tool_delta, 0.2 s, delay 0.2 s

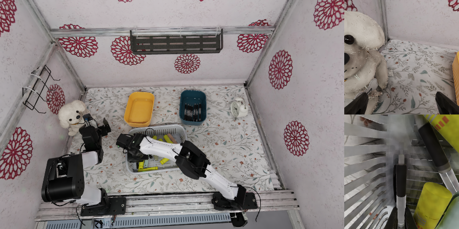R -181 932 333, -19 98 7, 97 18 15, 10. L -402 821 493, -31 30 90, 94 -1 33, 92. Camera 951, 1 83 55, 100 -1 0

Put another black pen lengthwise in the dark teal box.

R518494389502505500490 L500500500500500500500
